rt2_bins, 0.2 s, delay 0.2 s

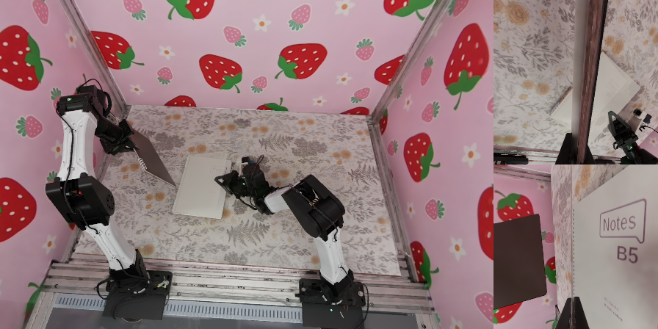R 353 85 70, 40 85 -35, -5 -36 -93, 2. L 369 348 233, 20 -30 -93, 55 -75 36, 6. Camera -145 -46 972, 53 3 -85, 5 -100 0

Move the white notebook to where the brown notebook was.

0 127 129 128 128 128 128 255 128 128 128 128 128 128 255
